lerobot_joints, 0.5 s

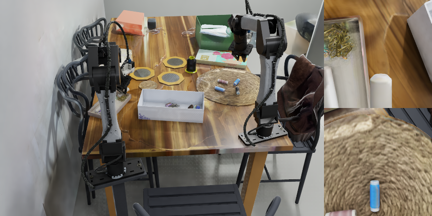R joints -9 104 89 -57 16 41, 394 -417 144, 24 -33 -91, -79 -61 1, 29. L joints -14 99 75 -48 10 33, 366 189 107, 26 -25 -93, -74 -67 -3, 15. Camera -790 398 873, 76 -26 -60, -33 -95 -1
{"right_j1.pos": -8.6, "right_j2.pos": 103.9, "right_j3.pos": 88.8, "right_j4.pos": -57.5, "right_j5.pos": 16.4, "right_j6.pos": 41.0, "right_grip.pos": 31, "left_j1.pos": -13.8, "left_j2.pos": 98.6, "left_j3.pos": 74.7, "left_j4.pos": -47.6, "left_j5.pos": 10.4, "left_j6.pos": 32.6, "left_grip.pos": 16}

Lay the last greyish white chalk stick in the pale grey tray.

{"right_j1.pos": -8.8, "right_j2.pos": 104.2, "right_j3.pos": 88.5, "right_j4.pos": -57.0, "right_j5.pos": 16.2, "right_j6.pos": 40.8, "right_grip.pos": 32, "left_j1.pos": -6.8, "left_j2.pos": 97.7, "left_j3.pos": 69.3, "left_j4.pos": -41.5, "left_j5.pos": 14.2, "left_j6.pos": 35.8, "left_grip.pos": 10}
